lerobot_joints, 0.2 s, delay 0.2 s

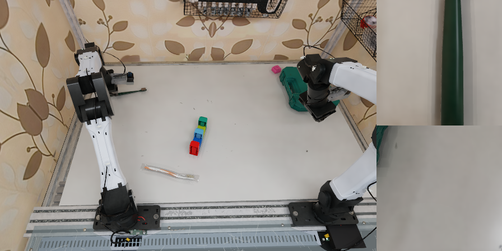R joints 5 95 72 -62 25 78, 319 -347 123, 12 -41 -90, -96 -28 0, 58. L joints 17 150 136 -62 12 96, 542 435 25, 27 -12 -96, -95 -18 -24, 34. Camera -175 122 748, 58 -1 -81, -2 -100 0
{"right_j1.pos": 4.9, "right_j2.pos": 95.0, "right_j3.pos": 72.0, "right_j4.pos": -61.7, "right_j5.pos": 25.4, "right_j6.pos": 78.2, "right_grip.pos": 62, "left_j1.pos": 17.3, "left_j2.pos": 149.9, "left_j3.pos": 135.8, "left_j4.pos": -62.3, "left_j5.pos": 11.6, "left_j6.pos": 95.8, "left_grip.pos": 37}

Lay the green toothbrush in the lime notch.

{"right_j1.pos": 4.9, "right_j2.pos": 95.0, "right_j3.pos": 72.0, "right_j4.pos": -61.7, "right_j5.pos": 25.4, "right_j6.pos": 78.2, "right_grip.pos": 63, "left_j1.pos": 17.2, "left_j2.pos": 150.4, "left_j3.pos": 135.7, "left_j4.pos": -62.5, "left_j5.pos": 11.6, "left_j6.pos": 95.8, "left_grip.pos": 36}
